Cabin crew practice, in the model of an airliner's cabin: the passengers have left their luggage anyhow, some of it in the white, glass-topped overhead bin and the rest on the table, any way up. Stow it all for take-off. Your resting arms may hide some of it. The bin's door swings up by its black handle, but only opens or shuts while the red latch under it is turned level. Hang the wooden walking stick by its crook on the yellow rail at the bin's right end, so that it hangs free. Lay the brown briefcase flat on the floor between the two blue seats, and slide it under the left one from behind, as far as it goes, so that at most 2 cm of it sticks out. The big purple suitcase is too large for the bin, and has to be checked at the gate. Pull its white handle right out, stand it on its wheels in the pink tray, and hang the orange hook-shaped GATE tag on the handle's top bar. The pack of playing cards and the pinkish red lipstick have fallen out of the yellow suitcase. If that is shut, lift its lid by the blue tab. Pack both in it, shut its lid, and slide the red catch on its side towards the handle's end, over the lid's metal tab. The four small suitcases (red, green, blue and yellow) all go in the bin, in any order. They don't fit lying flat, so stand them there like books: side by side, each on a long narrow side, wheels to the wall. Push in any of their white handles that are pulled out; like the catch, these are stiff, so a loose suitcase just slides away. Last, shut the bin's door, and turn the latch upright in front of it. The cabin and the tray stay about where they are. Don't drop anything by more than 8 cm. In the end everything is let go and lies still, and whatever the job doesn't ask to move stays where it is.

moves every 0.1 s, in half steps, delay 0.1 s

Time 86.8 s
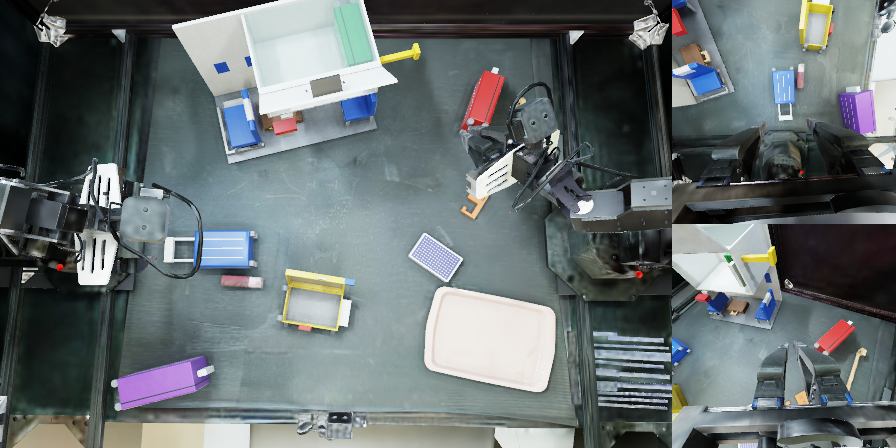C580 R550681321448550569584516552004 L431670277529596501502501400062

R546530458468488537506
R548528474473492541506
R530486498485496548507
R513444515494498553505
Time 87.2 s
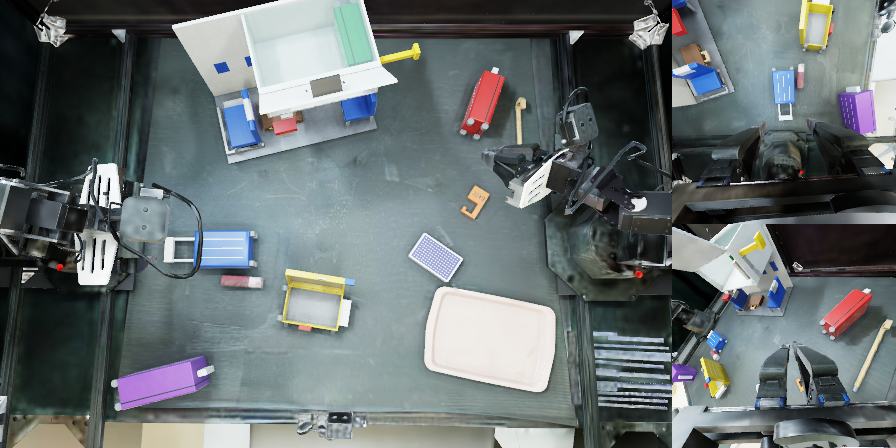C580 R556683315431546556573546551004 L431670277529596501502501400062

R519442538496508542505
R532466549494514529500
R532508539487512509506
R532544521480508492505
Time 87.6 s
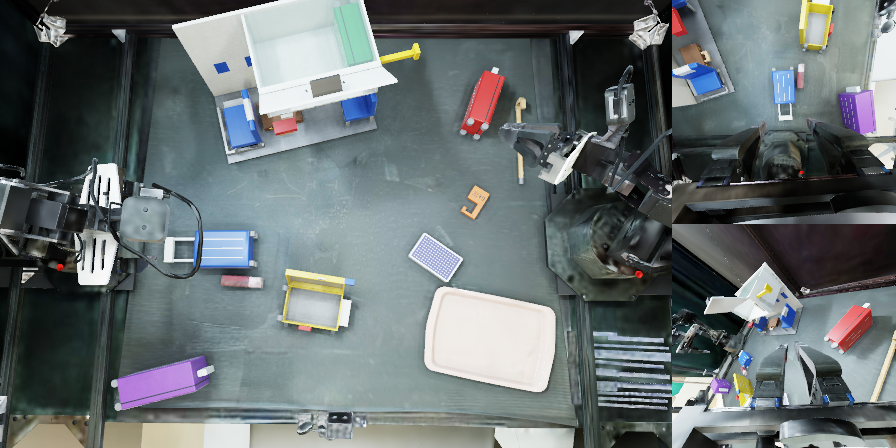C580 R561673322426528561561565545010 L431670277529596501502501400062

R523556501478502483500
R538592505468506469500
R553624495454506459500
R566642486442510455500
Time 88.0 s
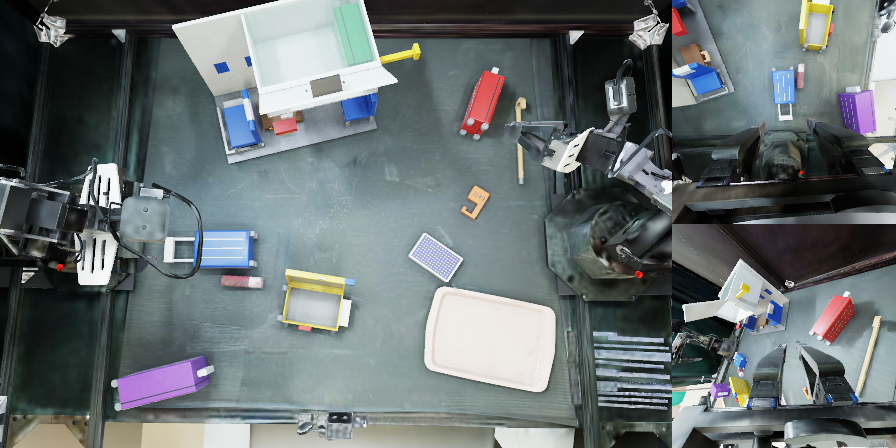C580 R566683324431543559568566531013 L431670277529596501502501400062

R559614480436508457507
R549586480434504458507
R541552496437500456507
R539536507441498451500
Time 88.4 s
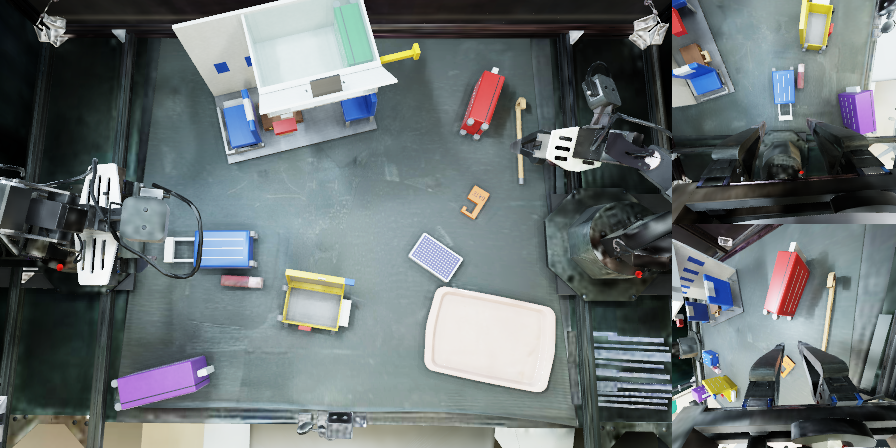C580 R576702321450577539585553504020 L431670277529596501502501400062

R535526515449494445506
R535522519457492442505
R528518522469488446506
R524516524479488449500
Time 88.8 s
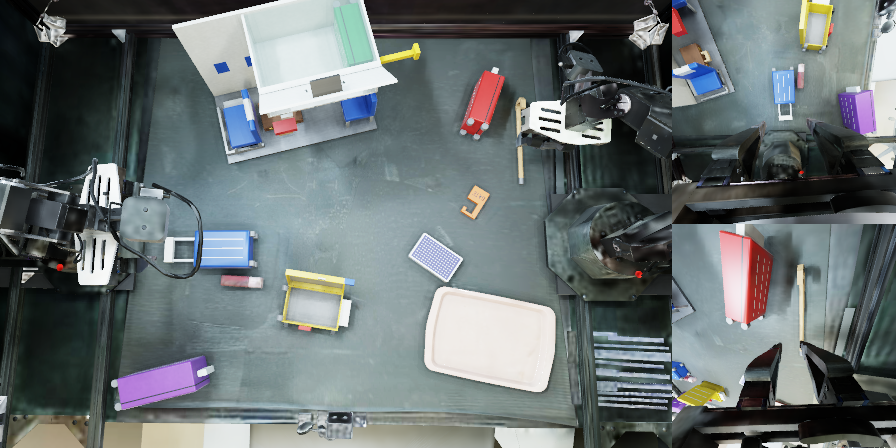C580 R583706324478597512597523493027 L431670277529596501502501400062

R516510526489490464500
R509508523494494477500
R505504514496498488500
R501502504498500494500
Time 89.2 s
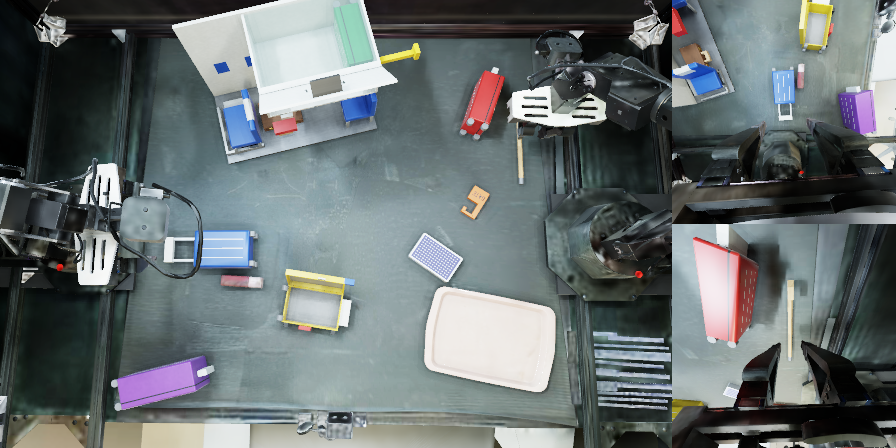C580 R586708328498600505600502497029 L431670277529596501502501400062

hold
hold
hold
R499502496
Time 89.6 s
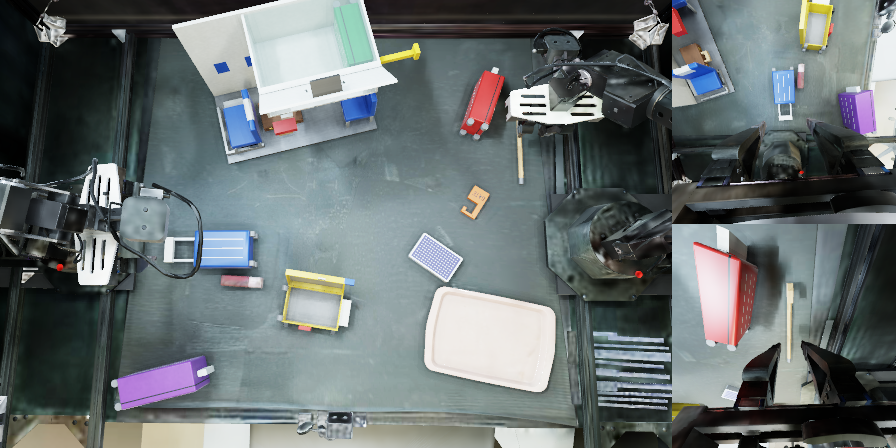C580 R586708329499600505600501498029 L431670277529596501502501400062

hold
hold
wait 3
R498518501
R495532503499502498500
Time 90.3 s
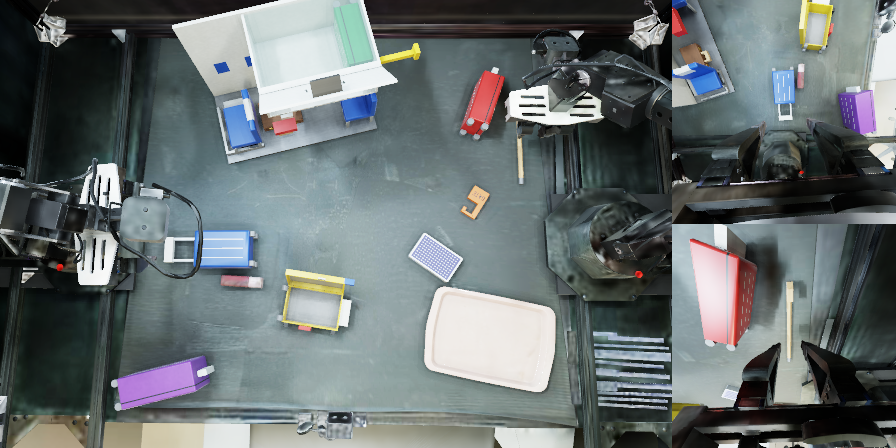C580 R586708328500600504600500497029 L431670277529596501502501400062

R495540503
R500528500
R505526494
R508526490
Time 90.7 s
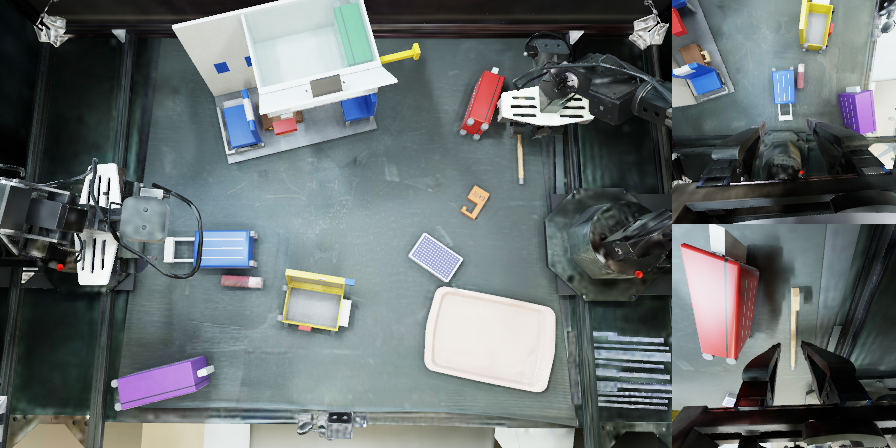C580 R585713330500600505600500496029 L431670277529596501502501400062

R508526490
R508522490
R509522489496500498500
R510522490
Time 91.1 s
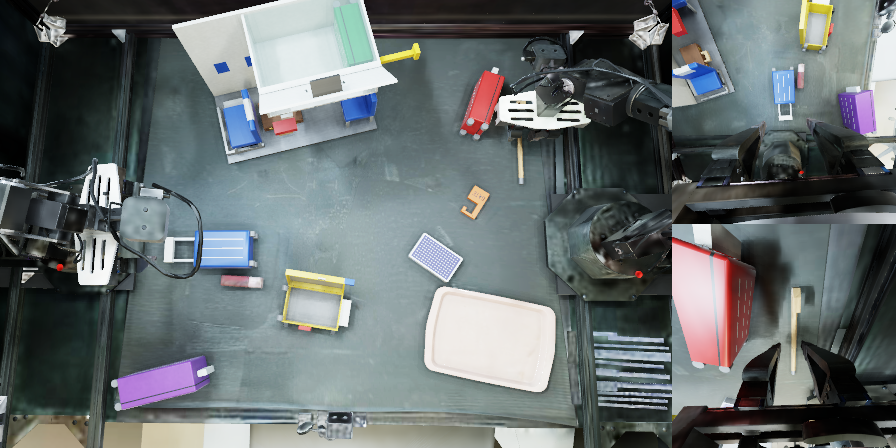C580 R585716330500600504600500496029 L431670277529596501502501400062

R509522491
R507516493498500497471
R509510491498500497471
R507506493499500498484
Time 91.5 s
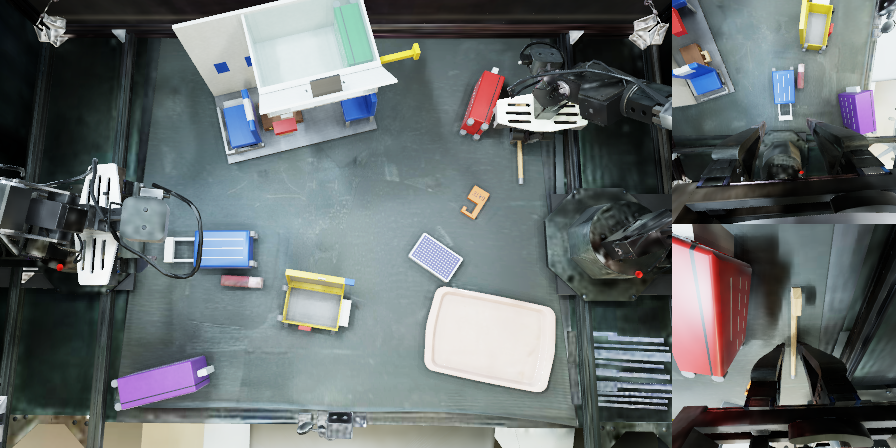C580 R585719329501600503600499496012 L431670277529596501502501400062

R507506493499500498494
R507504493499500498494
R507504493499500498494
R507504493
R507504493
R505504494
R505504494
R507504493
R505504494
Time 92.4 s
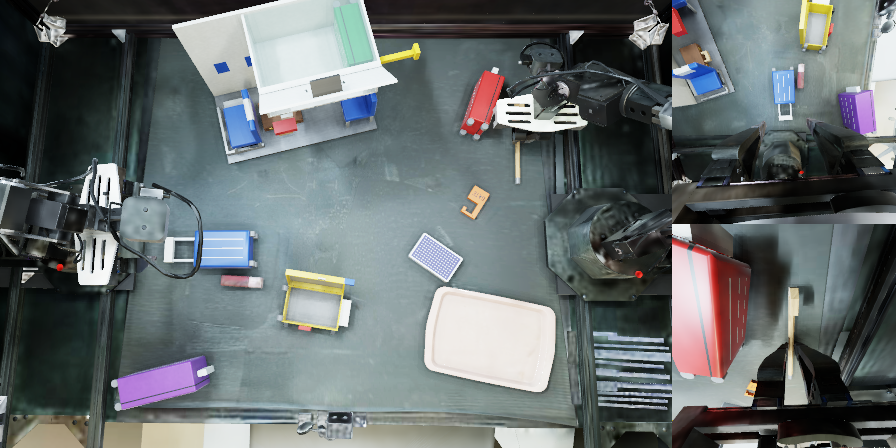C580 R585719329501600504600499496007 L431670277529596501502501400062

R505504494
R507504493
R511476485493498497494
R516448477491498494494
R504428492498498501494
R488420514509496509494
R467422533525488522494
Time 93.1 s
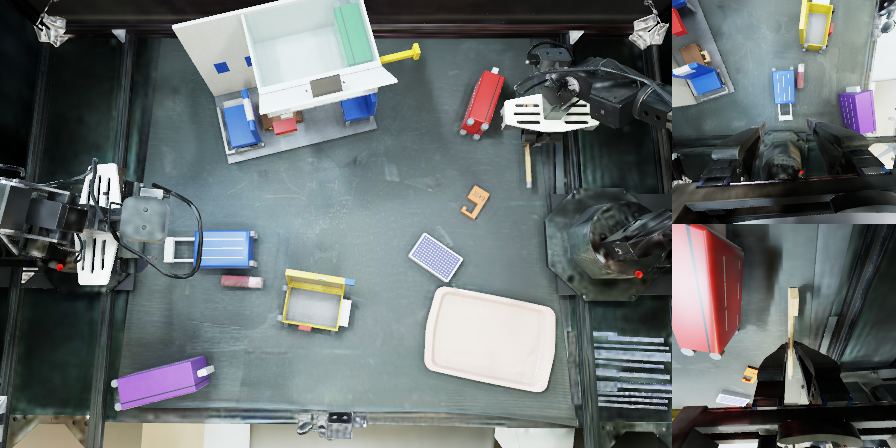C580 R587711326503600500600497497007 L431670277529596501502501400062

R451424542536484531494
R437424547546478538494
R429422545552472542494
R426422540554470542494
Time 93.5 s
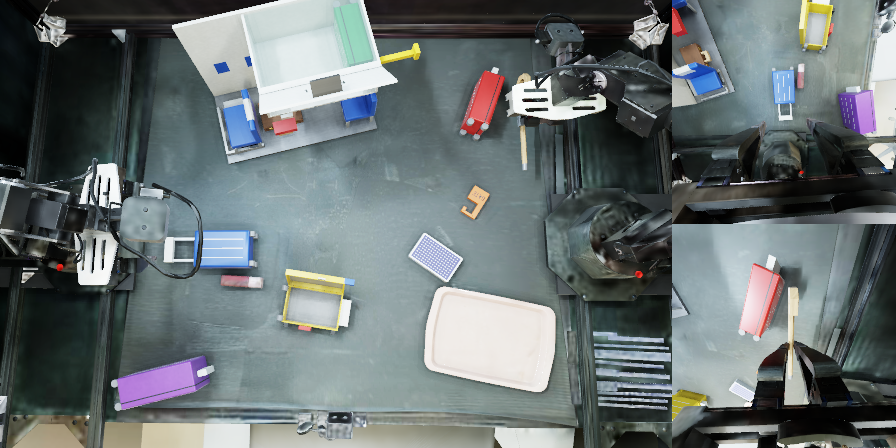C580 R579699333484597520599514510007 L431670277529596501502501400062

R426422537555472540494
R424422539556476539494
R423422537558478537494
R423426537560480533494
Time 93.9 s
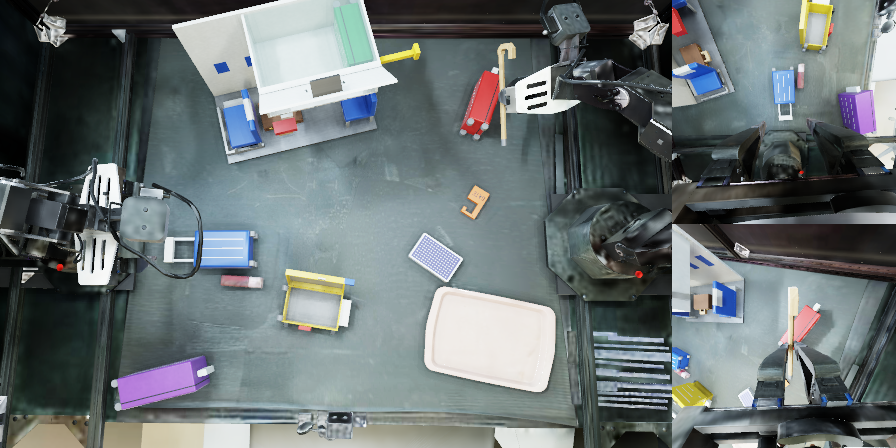C580 R565686341457578545589529534007 L431670277529596501502501400062

R424430534562482532494
R428440533562488529494
R435446533561494528494
R437460529559500522494
